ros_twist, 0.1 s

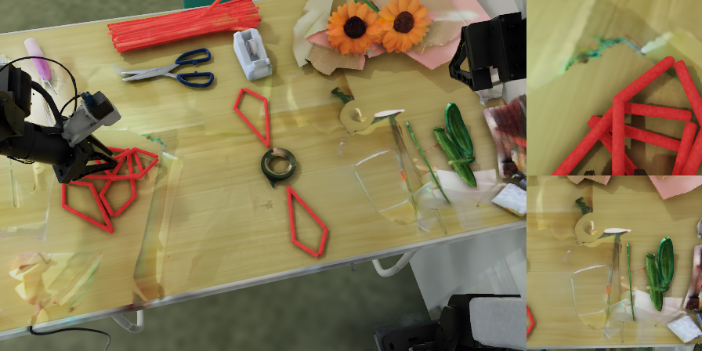R 280 -358 308, 47 -2 -88, -1 -100 1, 92. L 423 161 21, 8 -64 -76, -94 -31 17, 23. Camera -4 1 703, 44 -13 -89, -23 -97 3

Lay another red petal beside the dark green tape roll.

right_twist: {linear: {x: 0.000, y: 0.000, z: 0.000}, angular: {x: 0.00, y: 0.00, z: 0.00}}
right_gripper: {position: 0.092}
left_twist: {linear: {x: -0.002, y: -0.004, z: -0.004}, angular: {x: -0.05, y: 0.11, z: 0.02}}
left_gripper: {position: 0.023}
